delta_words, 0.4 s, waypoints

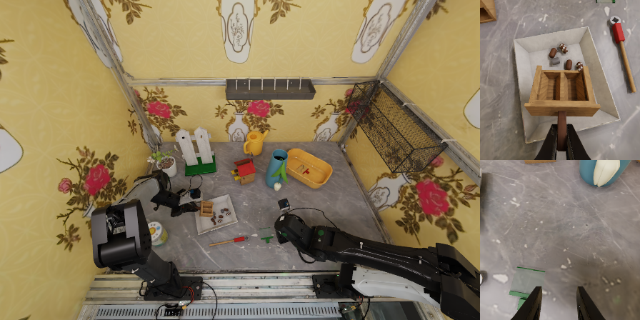R 160 716 265, -20 77 61, 95 1 30, 33. L -200 717 331, 64 76 4, 9 -1 -100, 8. Camera 802, -1 77 64, 100 1 0

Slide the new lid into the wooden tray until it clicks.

R left 35 down 11 near 59 tipaway 5 cw 9 tipright 1 open 1 L right 39 down 19 near 3 tipaway 3 ccw 5 tipright 20 close 8
